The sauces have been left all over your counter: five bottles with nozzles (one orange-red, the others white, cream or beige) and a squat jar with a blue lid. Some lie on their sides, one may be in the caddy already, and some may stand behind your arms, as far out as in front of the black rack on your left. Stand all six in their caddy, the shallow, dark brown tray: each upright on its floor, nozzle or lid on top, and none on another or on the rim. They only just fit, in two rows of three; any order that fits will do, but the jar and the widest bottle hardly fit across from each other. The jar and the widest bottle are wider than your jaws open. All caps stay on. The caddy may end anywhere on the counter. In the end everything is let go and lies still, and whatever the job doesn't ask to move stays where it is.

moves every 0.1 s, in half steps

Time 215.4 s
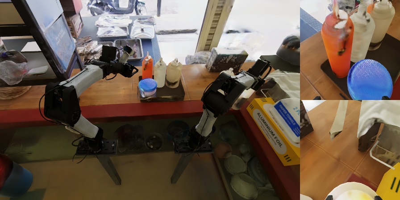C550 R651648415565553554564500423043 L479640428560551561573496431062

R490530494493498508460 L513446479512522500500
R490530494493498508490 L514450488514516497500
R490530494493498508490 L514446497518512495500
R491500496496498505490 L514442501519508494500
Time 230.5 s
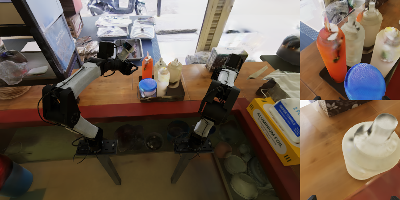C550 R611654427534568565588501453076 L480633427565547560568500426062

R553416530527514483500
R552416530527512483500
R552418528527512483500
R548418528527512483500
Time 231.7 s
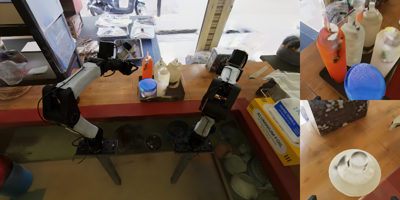C550 R619646431543560568585500447076 L480633427565547560568500426062

R506480506509500495500
R502486503505500497500
R498492501
R497496499
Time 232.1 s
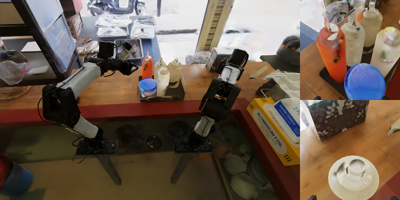C550 R620644432544557569585500447076 L480633427565547560568500426062

R496498498
R496498498
hold
R497504499
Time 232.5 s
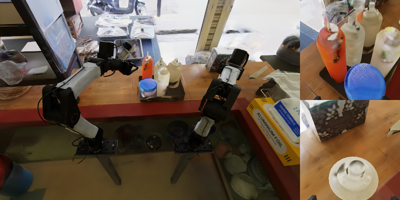C550 R620643431544556570584500447076 L480633427565547560568500426062

R499506498
R499506498
R499506498
R497506499
R497506499
R499506498
R499506498
R499506498
R497504499
R509510511500500500500
R517514522502500499500
R530530541
R539544556
R540554558
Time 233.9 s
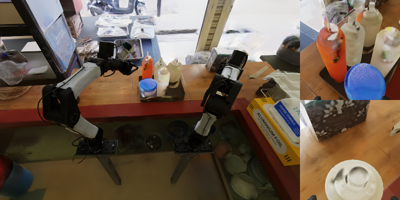C550 R622650436543558569584500447076 L480633427565547560568500426062

R539550554
R530542541507500496500
R520546528505500497500
R512538516
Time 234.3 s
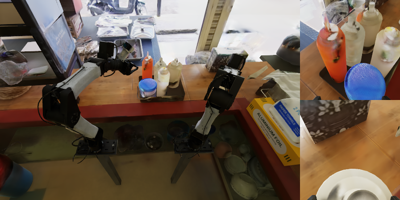C550 R626656441544557569584500446076 L480633427565547560568500426062

R508528509
R506528506
R504528502
R504530502497500502460
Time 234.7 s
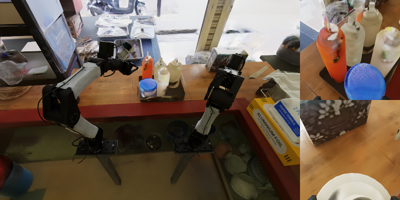C550 R627656442545554571584500446067 L480633427565547560568500426062

R504530502497500502460
R500528500495500503460
R498528501493498504460
R498528501493498504460
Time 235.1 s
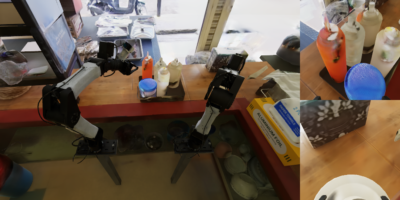C550 R627656442546553571584500446055 L480633427565547560568500426062

R497528499493498504460
R500488500498500501490
R502448503502500499490
R504416507508498493490
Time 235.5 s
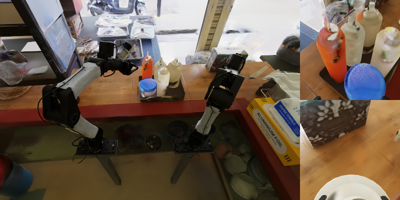C550 R627656442546555570584500446055 L480633427565547560568500426062

R507384512516498488490
R508380514522498485490
R507378517527498483490
R501376518529496482490
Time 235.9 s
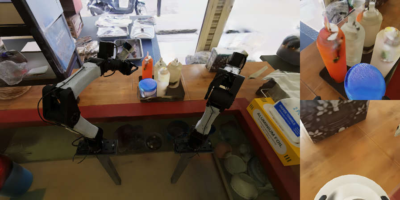C550 R627656441544559568584500446055 L480633427565547560568500426062

R496372518530496481490
R484368516529492482490
R472366511529490482490
R451360511530484481490
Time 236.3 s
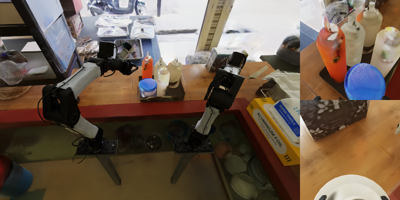C550 R625655440543560567584500446055 L480633427565547560568500426062

R457362517530484481490
R448364518532480480490
R439372514530476481490
R424374511529472482490
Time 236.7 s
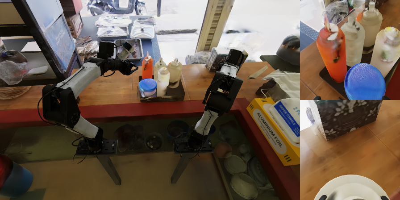C550 R617650440538559572588500453055 L480633427565547560568500426062

R409374510530468483490
R406376509528466484490
R407382507528466484490
R408386504528466484490
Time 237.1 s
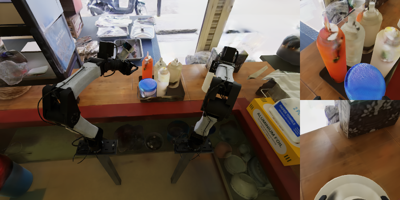C550 R603645440527558577594500466055 L480633427565547560568500426062

R408390499529466486490
R407388498528466489490
R407388495528466489490
R407388495530466488490
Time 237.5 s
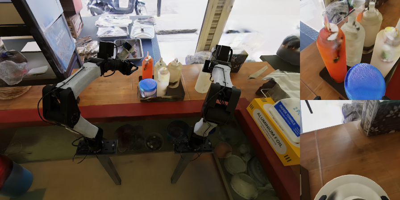C550 R590642438516558580598501480055 L480633427565547560568500426062

R407386493531466489490
R408386492531466489490
R407386490530468492490
R407384490530468492490
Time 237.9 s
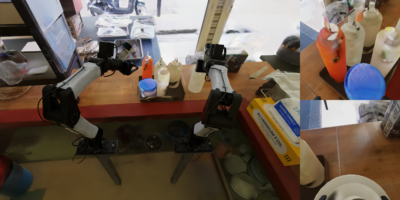C550 R576640436504559581600501495055 L480633427565547560568500426062

R407386490529468495490
R408386492529468495490
R408386497530468497490
R410390500530468497490
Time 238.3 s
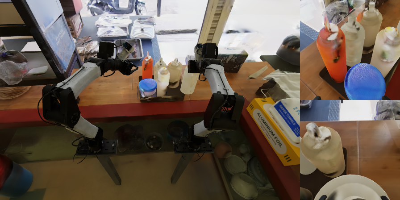C550 R563639434492562578600501509055 L480633427565547560568500426062

R435392502531476498490
R444398506531480498490
R450404512532482500490
R449408515530482499490
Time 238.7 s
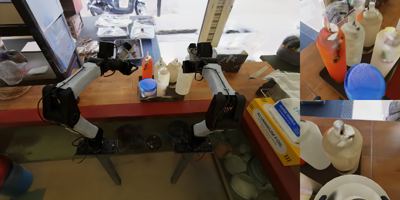C550 R554639433484563576598502519055 L480633427565547560568500426062

R454410517531482501490
R461412520530486499490
R468416520528486500490
R468416520529488502490
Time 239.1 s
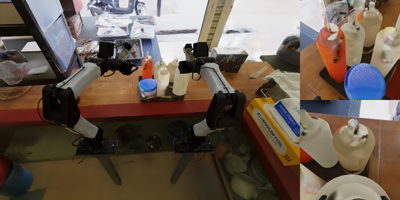C550 R550640433481565574597502523055 L480633427565547560568500426062

R472416520529488502490
R470414519531488501490
R468416520529488502490
R471414521529488502490
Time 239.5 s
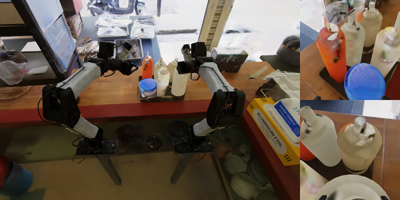C550 R548642433479566572597502525055 L480633427565547560568500426062

R477412520531490503490
R483408519531492503490
R483406519533492502490
R483406519533492502490
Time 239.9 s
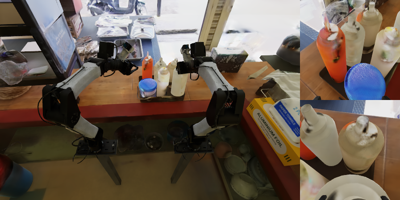C550 R547642434479566572596502526055 L480633427565547560568500426062

R483406519531492503490
R487412517531494503490
R491430512527496503490
R494454506518498504490
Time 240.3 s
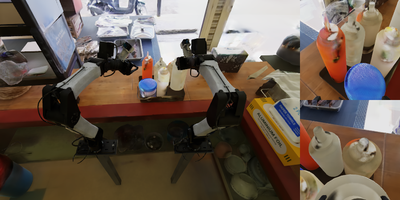C550 R545634436477559577596500529055 L480633427565547560568500426062

R497474502510498501490
R499488503
R501496502
hold
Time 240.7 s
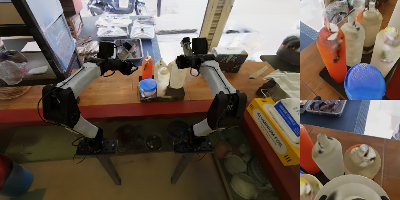C550 R545631436475556579595500530055 L480633427565547560568500426062

hold
R498506508504500500490
R494512517508500502490
R492530518508498502490
R491556517
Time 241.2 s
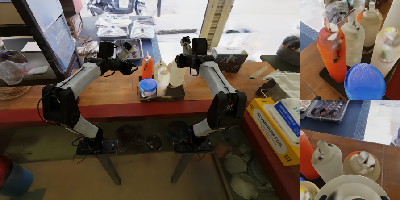C550 R544630438475552582595499530055 L480633427565547560568500426062

R492578507
R494582501
R502584495496500500490
R508580491
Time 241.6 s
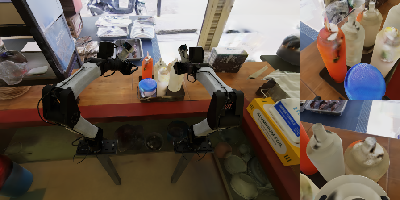C550 R543643438474554580595499531055 L480633427565547560568500426062

R509556492
R515546489500500500490
R519536489
R523540487
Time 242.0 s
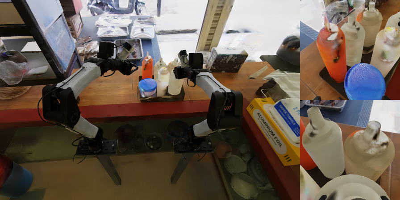C550 R545649437473553580595500532055 L480633427565547560568500426062

R519542485
R511544487
R508540491
R507538492
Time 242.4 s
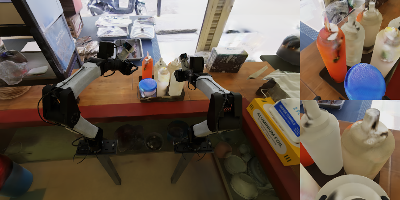C550 R546652436473553580595499532055 L480633427565547560568500426062

R508536491
R508538491495502498490
R508538491495502498490
R508534491
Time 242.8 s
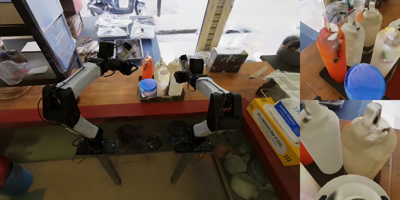C550 R546655436473553580595499533055 L480633427565547560568500426062

R509532492
R509530492493502499490
R508528493493502499490
R508528493493502499490
R507528492493502499490
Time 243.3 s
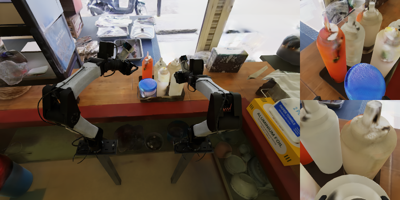C550 R546655435473553581595499532055 L480633427565547560568500426062

R507528492493502499490
R505526493493502499490
R505526493493502499490
R505526493493502499490
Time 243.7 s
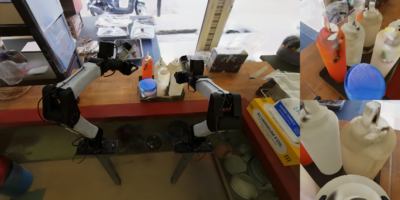C550 R546655436472551581594499533055 L480633427565547560568500426062

R505524493492502498490
R505524493492502498490
R505524493490502499490
R504524491490502499490
R502524492490502499490
R502524492490502499490
R502522492490502499490
R502522492490502499490
R502522492492502498490
R502522492492502498490
R502520492492502498490
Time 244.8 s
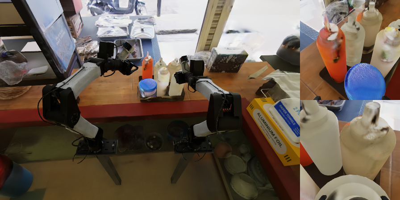C550 R546655436472551582595499533055 L480633427565547560568500426062

R505520493492502498518
R505520493492500498518
R503520494492500498516
R495518491491498500500
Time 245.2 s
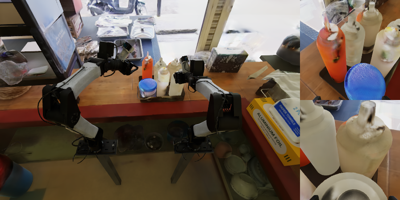C550 R547655436474551582595498531071 L480633427565547560568500426062

R495518491491496500500
R498518492493498499500
R499512478488496500500
R498508464484496500500
R503492445482494501500
R507476432484494500500
R513458426488494500500
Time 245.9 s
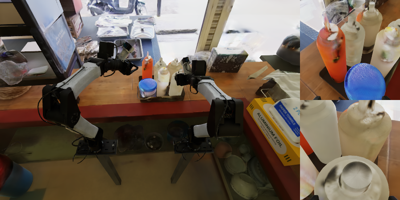C550 R549656428475558577595500531071 L480633427565547560568500426062

R513444426497496502500
R509418435506496503500
R503392445519494505500
R499380450524494505500
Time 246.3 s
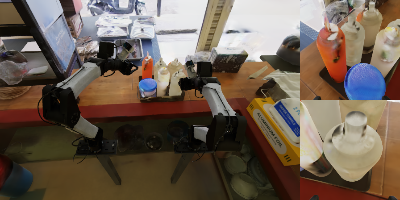C550 R553653415477564573596501529071 L480633427565547560568500426062

R498384448524494505500
R497392454524494505500
R497396458525494504500
R493414479524492505500
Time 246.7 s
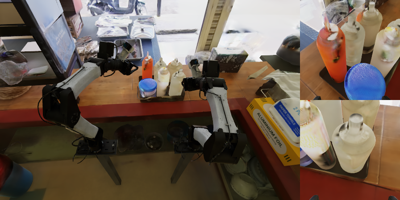C550 R554645407477563574596501529071 L480633427565547560568500426062

R490426494523492503500
R488434507523492503500
R488434511525494504500
R489430513527494503500
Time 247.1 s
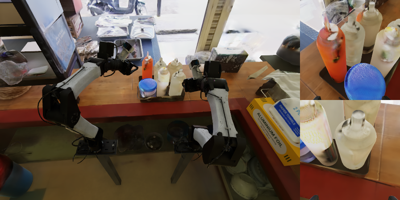C550 R554644404477564574596501529071 L480633427565547560568500426062

R488428516527494503500
R491436517524494502500
R494454515520496503500
R496474509513498502500
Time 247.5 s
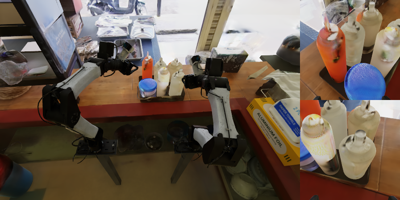C550 R553637406473557578595500532071 L480633427565547560568500426062

R500490504507500501500
R501496502
hold
R503506501
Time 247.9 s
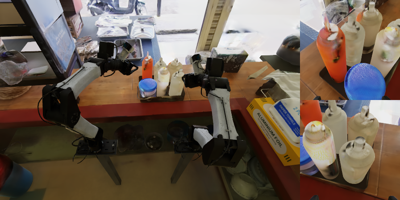C550 R553635407473554580595499532071 L480633427565547560568500426062

R502508499
R502508499
R502508499
R502508499
R502508499
R502508499
R502506499
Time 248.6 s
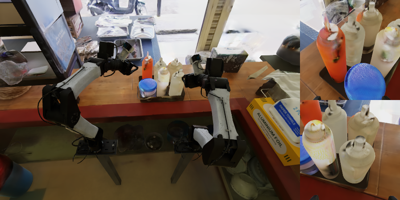C550 R553636407473554580595499532072 L480633427565547560568500426062

hold
hold
hold
hold
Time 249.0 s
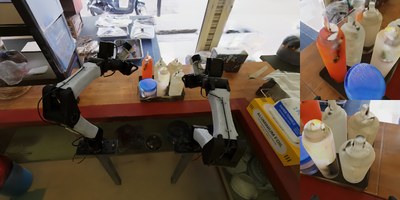C550 R553636407473554580595499532072 L480633427565547560568500426062

hold
hold
hold
hold
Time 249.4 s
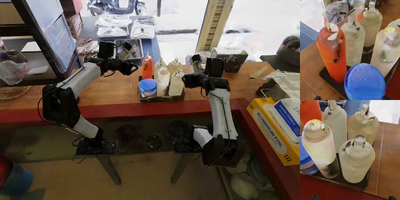C550 R553636407473554580595499532072 L480633427565547560568500426062

hold
hold
hold
hold
